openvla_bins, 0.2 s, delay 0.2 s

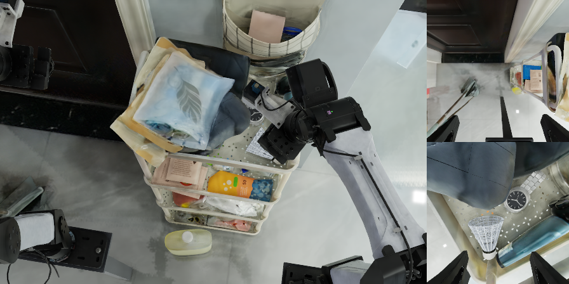R 123 -21 970, -28 6 96, 62 -75 23, 73. L -329 -136 857, 6 -15 99, 99 15 -4, 95. Camera 1299, 0 -32 -95

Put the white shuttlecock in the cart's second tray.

128 128 131 127 123 113 194 128 128 128 128 128 128 255
